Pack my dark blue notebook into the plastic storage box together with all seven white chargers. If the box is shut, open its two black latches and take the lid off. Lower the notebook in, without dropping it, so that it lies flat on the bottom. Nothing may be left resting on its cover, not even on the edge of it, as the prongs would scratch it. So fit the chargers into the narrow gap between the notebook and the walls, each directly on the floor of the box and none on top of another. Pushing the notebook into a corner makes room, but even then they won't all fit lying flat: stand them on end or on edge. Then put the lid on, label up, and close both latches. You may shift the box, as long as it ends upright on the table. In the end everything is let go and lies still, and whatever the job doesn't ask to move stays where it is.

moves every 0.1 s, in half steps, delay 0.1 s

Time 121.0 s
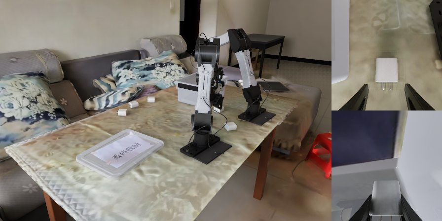C523 R587621632535593489561487578042 L573632570545577544570499429061

R522536477494500498490 L519514530503498500500
R521534478494500498490 L518516528
R521532481494500498490 L518518526
R519528484494500498490 L514514520
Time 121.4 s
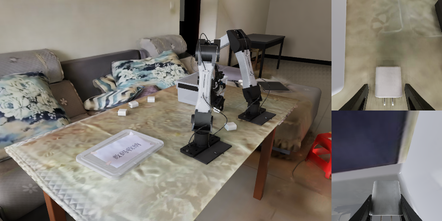C523 R588627630535593488561487579042 L576636573546577544570500428061

R516530485493500496490 L511508518
R515530486493498496490 L508500515
R515534486493500496490 L504498514
R516536485491500495490 L504498511
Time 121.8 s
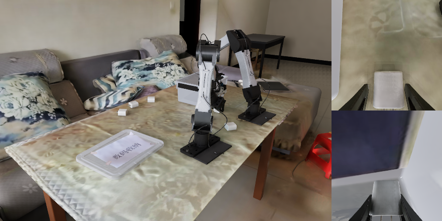C523 R588629631534593490560486579042 L577637574545577544570500429061

R516536485490500494490 L504498511
R516528485491500495490 L504498511
R516524485491500495490 L504498511
R517520483491500495490 L504498511
